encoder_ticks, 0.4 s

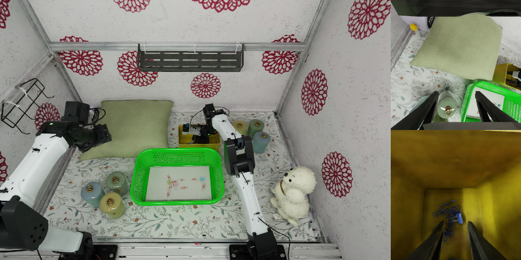R joints 15 154 137 -62 -33 -72, 512 -75 29, 4 56 -83, 100 0 5, 40. L joints -2 84 80 -55 0 -26, 362 292 234, 55 -2 -84, 33 -91 24, 70. Camera -143 -77 861, 67 0 -75, 0 -100 1
2220,3797,3611,1346,1672,1230,40,2023,2999,2959,1424,2046,1753,70

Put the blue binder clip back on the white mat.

2220,3788,3571,1377,1672,1229,39,2023,2999,2959,1424,2046,1753,70
